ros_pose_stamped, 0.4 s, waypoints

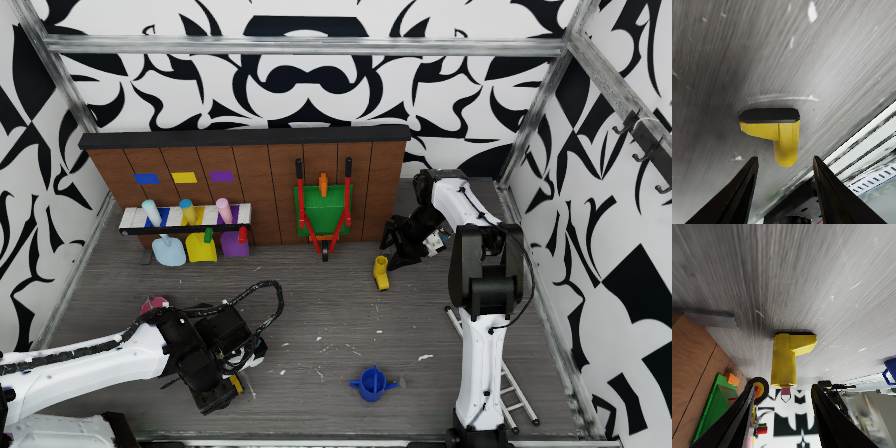R 418 -197 78, -10 49 -87, -98 -21 -1, 59. L 121 157 47, 1 -3 -100, -83 -56 1, 59. Camera -127 -58 870, 63 -2 -78, 0 -100 2
right_pose: {position: {x: 0.4178, y: -0.1973, z: 0.0782}, orientation: {x: -0.752, y: 0.607, z: 0.199, w: 0.164}}
right_gripper: {position: 0.0593}
left_pose: {position: {x: 0.1211, y: 0.1575, z: 0.0467}, orientation: {x: 0.882, y: -0.471, z: 0.010, w: 0.009}}
left_gripper: {position: 0.0594}

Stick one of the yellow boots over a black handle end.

right_pose: {position: {x: 0.4147, y: -0.1841, z: 0.0549}, orientation: {x: -0.750, y: 0.607, z: 0.206, w: 0.161}}
right_gripper: {position: 0.0605}
left_pose: {position: {x: 0.1178, y: 0.1608, z: 0.0218}, orientation: {x: 0.882, y: -0.471, z: -0.004, w: 0.012}}
left_gripper: {position: 0.0597}
